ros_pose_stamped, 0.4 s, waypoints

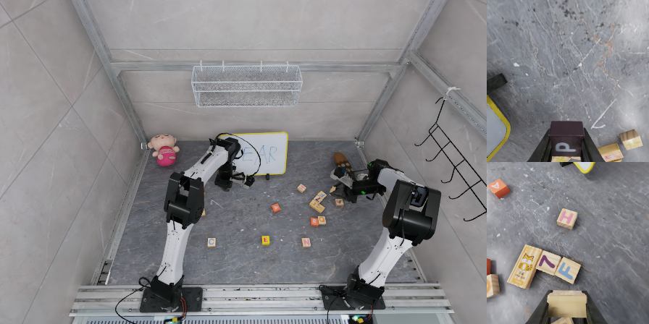R 382 -322 66, 30 64 -71, 90 -44 -2, 28. L 410 133 63, -1 1 -100, -97 24 1, 28. Camera -124 72 884, 63 -1 -77, -1 -100 1
right_pose: {position: {x: 0.3821, y: -0.3216, z: 0.0663}, orientation: {x: -0.785, y: -0.488, z: -0.320, w: 0.210}}
right_gripper: {position: 0.0284}
left_pose: {position: {x: 0.4101, y: 0.1331, z: 0.0628}, orientation: {x: 0.617, y: -0.787, z: -0.008, w: 0.001}}
left_gripper: {position: 0.0282}

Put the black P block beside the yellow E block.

right_pose: {position: {x: 0.3821, y: -0.3216, z: 0.0663}, orientation: {x: -0.785, y: -0.488, z: -0.319, w: 0.210}}
right_gripper: {position: 0.0000}
left_pose: {position: {x: 0.2652, y: 0.0674, z: 0.0664}, orientation: {x: 0.680, y: -0.733, z: -0.004, w: 0.000}}
left_gripper: {position: 0.0000}
